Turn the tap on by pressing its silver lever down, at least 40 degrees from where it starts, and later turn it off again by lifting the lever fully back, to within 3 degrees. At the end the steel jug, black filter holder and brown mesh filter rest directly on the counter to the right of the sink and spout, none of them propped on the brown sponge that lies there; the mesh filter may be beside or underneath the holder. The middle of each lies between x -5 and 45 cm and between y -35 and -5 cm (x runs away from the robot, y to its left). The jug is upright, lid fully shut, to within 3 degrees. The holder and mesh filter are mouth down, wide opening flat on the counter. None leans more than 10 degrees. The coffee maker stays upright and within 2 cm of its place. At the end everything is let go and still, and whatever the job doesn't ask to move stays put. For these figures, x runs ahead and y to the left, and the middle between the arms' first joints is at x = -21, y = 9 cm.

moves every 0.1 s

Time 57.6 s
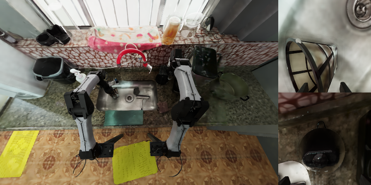C568 R560636349511589543598499478094 L437679324525597492554479418043

R497477501505500500500 L501498503
R497477502505500500500 L501498502
R498477502505500500500 L501498501
R498480503505500500500 L500498501
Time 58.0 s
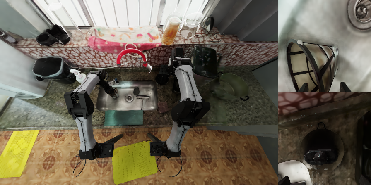C568 R560633349511588545598499478094 L437679324525597493554480418043

R498487502504500500500 L500498501
R498495502 L500498501
R498502502 L500498501
R498506502
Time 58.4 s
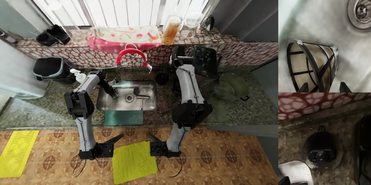C568 R560629349511587548598500478094 L437679324525597493554480418043

R499506502
R500506502
R500506501
R501506500
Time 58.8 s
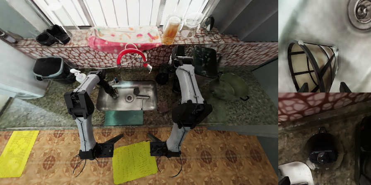C568 R559629349511587549598500478094 L437679324525597493554480418043

R501506500
R500507499
R500507499
R500507499
R500504499
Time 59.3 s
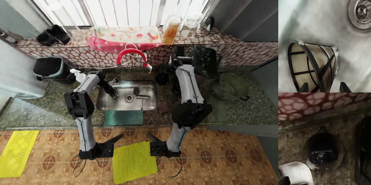C568 R559629349511587548598500478094 L437679324525597493554480418043

R500504500
R500504500
R500503500
R500503500
R496503481498501502500 L500500500500500500460
R492502462498501503500 L500499500500500500460
R486495436498501506500 L500500500500500500477
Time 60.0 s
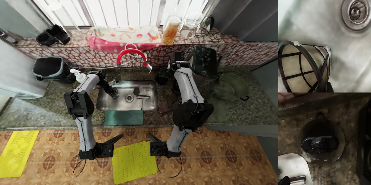C568 R559637343511590541597499477094 L438677323527596490554476419007

R481471428505502507500 L496503504502500502493
R476456427509503510500 L493506509504500504500
R474459427509504513500 L493506509504501505500
R469470439504506521500 L497495503504501504500
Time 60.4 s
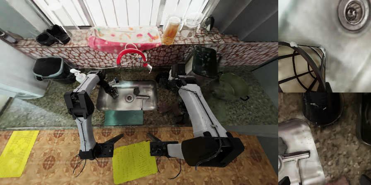C568 R552631314503591540596508474094 L439677322529595489554474420004

R466480447498508528500 L500485498504500504497
R463485463494510534500 L503463493504500504497
R462488467490510537500 L507441489503500503497
R462487474489510540500 L510419488502499499497
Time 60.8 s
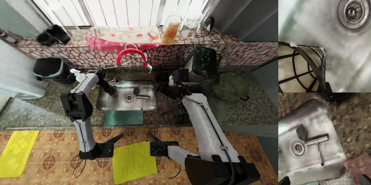C568 R542629303480591536587534465094 L439670322524597493554481418004

R463484477488511541500 L512405485501497495497
R463482481488511541500 L523408476502493486497
R462482484488510541500 L535416463501489476497
R463482486489510542500 L546433452500486468497
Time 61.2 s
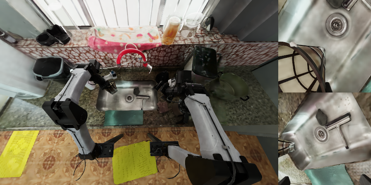C568 R532627299451582530565557450094 L444645317534594501556481420004

R464482488488510542500 L552444455501484464497
R464480491489511542500 L554453462503483462497
R464476494491511542500 L556454471507483460497
R467474496493510540500 L557451475509483460497
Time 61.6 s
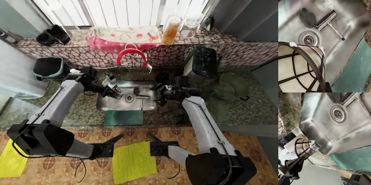C568 R522628296428564527534566433094 L458634302559580510561463430004

R470469498495509537500 L556447477511484459497
R476467500499507531500 L555443479512484459497
R480468501500505526500 L553442480512484459497
R486471501503503518500 L549443482512485461497
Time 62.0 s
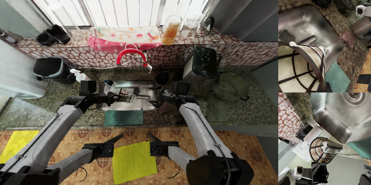C568 R517626295416545531508566425094 L473625291578556529560449438004

R490474501504500512500 L545443485512486462497
R494477500505499507500 L536447492511489468497
R496481498505498505500 L528451496510490473497
R497483497505498504500 L515459503509492481497
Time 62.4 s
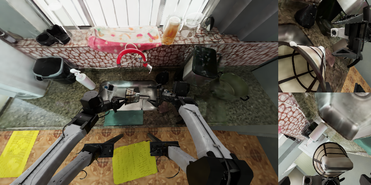C568 R515623297414540533502567426094 L484616286586532540551437441004

R497484496505498503500 L506469505508495488497
R498487496504498502500 L501477505506497493497
R498492497 L500483503505498495497
R499498498 L500487501505499497497
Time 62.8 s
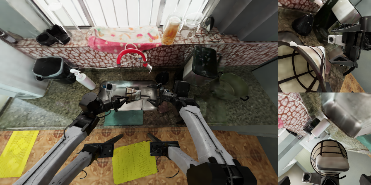C568 R515619296413536533502570428094 L485613287586526544549435442004

L500488500505499497497
L500491499504500498497
L500494499503500499497
L500498499
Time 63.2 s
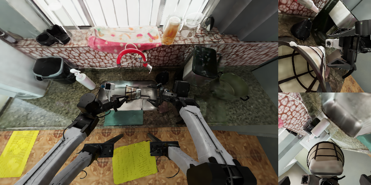C568 R515619296413536533502570428094 L485609287586522546548436440004

hold
hold
hold
hold
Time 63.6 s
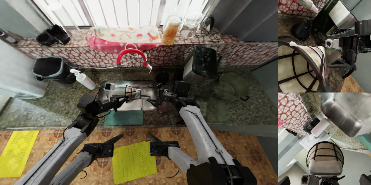C568 R514620296413536533502570428094 L485609287586521546548436439004

hold
R492501500499500501500
R484501500499499501500
R475501500
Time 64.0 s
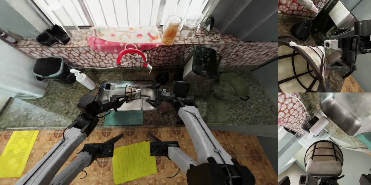C568 R511620295411536530503569428094 L485609287586521546548436439004

R472500501498500501500
R474499504
R478498506500504500500
R484499508500505500500
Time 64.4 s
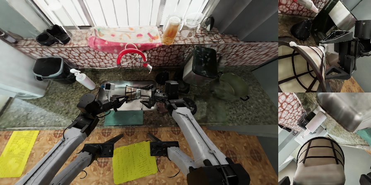C568 R501620293410535526505568427094 L485609287586521546548436439004

R488498508500505500500
R495498509500505500500
R499499508500505500500
R501500506500504499500
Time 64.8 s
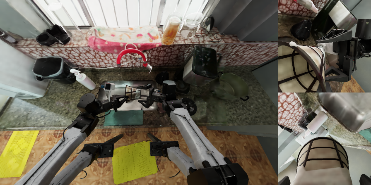C568 R499620294411535528504568427094 L485609287586521546548437439004

R502501505500504499500
R501500504501503499500
R501500504
R501500503
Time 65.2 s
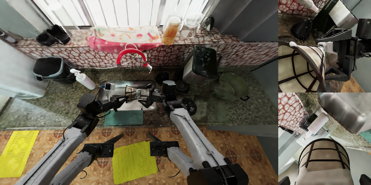C568 R499620295411536530503568427094 L485610287586522546548437439004

R501500502
hold
hold
hold
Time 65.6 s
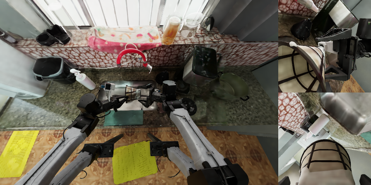C568 R499620295412536531502569427094 L485610287586522546548436439004

R500500500500500500494
R500500500499500500494
R500500500499500500489
R500500500500500500489
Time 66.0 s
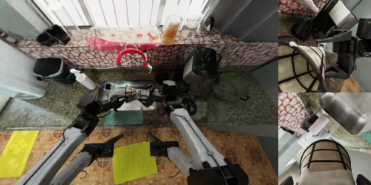C568 R499620295412536531502569427083 L485610287586522546548436439004

R500500500500500500489
R500500500500500500489
R500500500500500500489
R500500500500500500489
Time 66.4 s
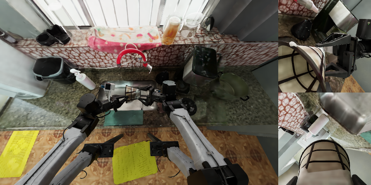C568 R499620295412536531502568427071 L485609287586521546548437439004

R500499501500500500489
R500499501500500500494
R500499500500500500494
R500499501500500500494
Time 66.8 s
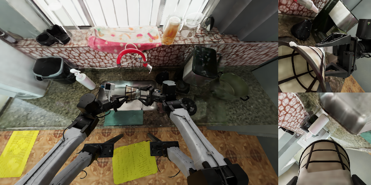C568 R499620295412536531502568427071 L485609287586521546548437439004

R500500501500500500504
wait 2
L500500500499501500540
L500500500500500500540
L501500499500501500528
hold
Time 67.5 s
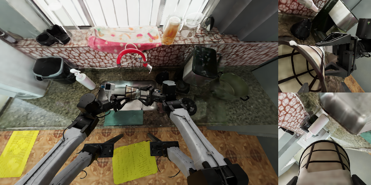C568 R499620295412536531502568427071 L485610287587522545548436439043

hold
hold
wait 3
L486497494
L473494488
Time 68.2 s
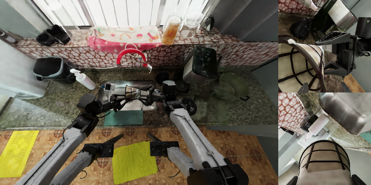C568 R499620295412536531502568427071 L484609286587522545547437439043

R516501501501499497500 L456493489498493506500
R531503502502498494500 L448495493496488511500
R539508501505495484500 L452502502493484516500
R539515497507491476500 L457505510491482519500
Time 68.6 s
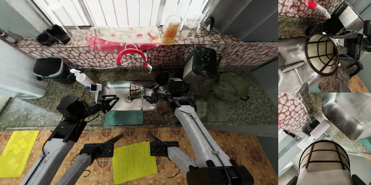C568 R509618299416542534508572431071 L469606286578529555560441446043

R532522491507487469500 L461510513490481520500
R531527488507487465500 L461513514490480520500
R531530487506487463500 L466514513491482517500
R534530489506488462500 L471514512492484515500
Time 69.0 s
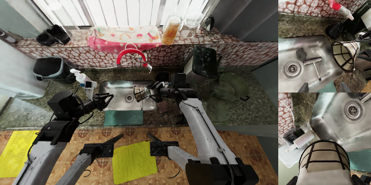C568 R517621299429563532537572441071 L460607289562545564577450460043

R536528492506488462500 L479511508494488510500
R537526494506489461500 L485506506496492507500
R538525497507489461500 L490503504498495504500
R539523499507489461500 L492500505499496503500
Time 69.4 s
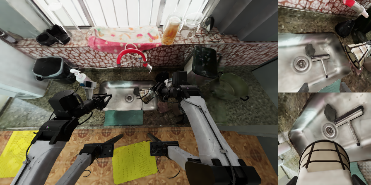C568 R527626300452581534566558452071 L457609290556551565582453467043

R541522504508489461500 L494498505500497502500
R541519508508488460500 L494498505500497501500
R545517516509488460500 L495497504
R547515524510488460500 L496498502
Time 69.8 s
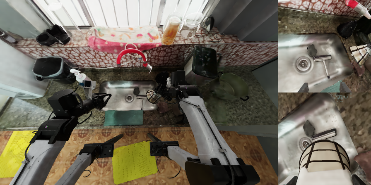C568 R537630302476590537585538463071 L456609291554552566583454469043

R554514540510489462500 L498499501
R559511553510489463500
R555519548508491470500
R550527535507494477500
